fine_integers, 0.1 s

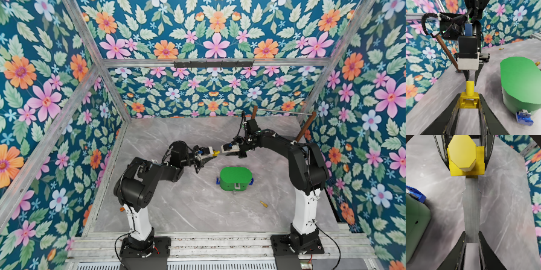R 406 -58 89, 9 71 -70, 92 21 32, 19. L 364 17 146, 32 -93 -17, -90 -25 -35, 28. Camera -114 71 888, 63 0 -78, -2 -100 -1
40579,-5784,8933,-14946,-21361,-9611,1948,36446,1717,14638,14267,-14795,15719,2768

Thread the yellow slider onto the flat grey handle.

40369,-5725,8952,-14661,-21358,-9564,0,36512,1799,14654,14514,-14771,16091,0
